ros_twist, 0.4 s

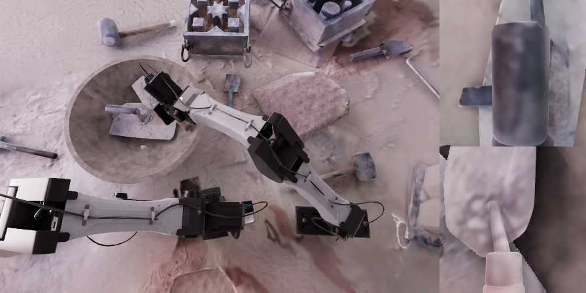R 342 222 61, 34 44 -83, 74 -67 -6, 24. L 11 37 63, 4 -18 -98, -98 -22 0, 84. Camera 19 12 762, 27 3 -96, 5 -100 -2

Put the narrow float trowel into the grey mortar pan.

right_twist: {linear: {x: 0.000, y: 0.000, z: 0.000}, angular: {x: 0.00, y: 0.00, z: 0.00}}
right_gripper: {position: 0.045}
left_twist: {linear: {x: -0.001, y: -0.002, z: 0.002}, angular: {x: -0.01, y: -0.01, z: 0.00}}
left_gripper: {position: 0.044}
